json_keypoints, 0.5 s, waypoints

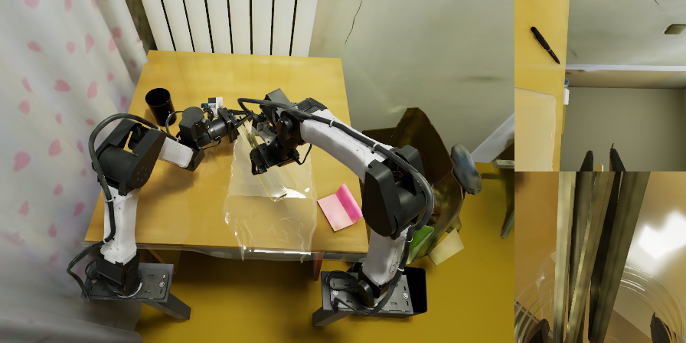R 300 -36 120, 4 33 -94, 54 -80 -26, 76. L 473 21 131, 56 -83 -2, 2 -1 100, 10. Camera -147 -31 841, 51 2 -86, 5 -100 0
{"right": {"points": [295.7, -75.7, 233.5, 274.2, 2.4, 132.9, 326.2, -74.1, 108.0]}, "left": {"points": [405.6, 120.3, 133.6, 473.2, 20.8, 146.2, 472.5, 21.0, 116.1]}}

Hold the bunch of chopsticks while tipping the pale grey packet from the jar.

{"right": {"points": [267.3, -90.9, 230.5, 248.1, -22.6, 126.2, 289.9, -85.2, 106.6]}, "left": {"points": [403.2, 121.5, 133.7, 468.6, 20.6, 141.5, 468.1, 20.7, 121.5]}}
